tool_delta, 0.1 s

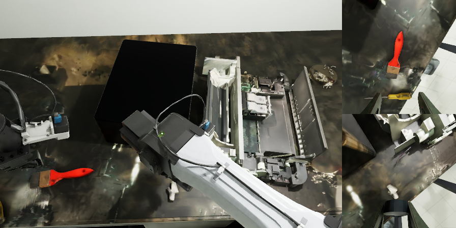R 35 541 198, 23 94 25, 77 -2 -64, 33. L -322 511 219, 9 100 3, 41 -1 -91, 52. Camera 699, 0 83 55, 100 0 0

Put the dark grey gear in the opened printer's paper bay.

R572542499509504480496 L500500500500500500501
